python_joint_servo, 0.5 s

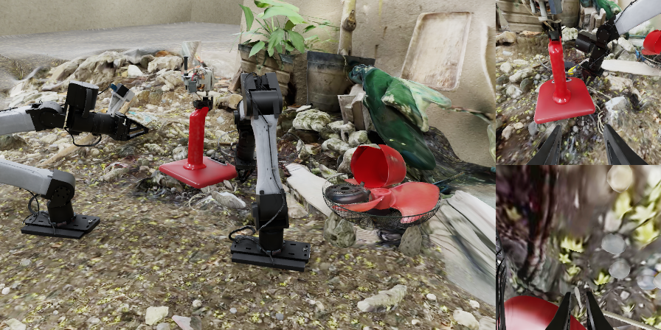R joints 21 116 79 -42 -5 92, 380 -139 17, 15 15 -98, -93 -30 -19, 18. L joints -59 27 33 -25 -16 -7, 168 113 251, 71 -63 -31, -66 -75 2, 46. Camera -841 -418 622, 89 19 -41, 21 -98 0
right.servo_j([0.365, 2.022, 1.370, -0.730, -0.085, 1.614])
right.gripper.move(0.018)
left.servo_j([-1.026, 0.470, 0.572, -0.432, -0.277, -0.115])
left.gripper.move(0.046)

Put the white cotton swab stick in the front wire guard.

right.servo_j([0.364, 2.044, 1.370, -0.727, -0.097, 1.610])
right.gripper.move(0.001)
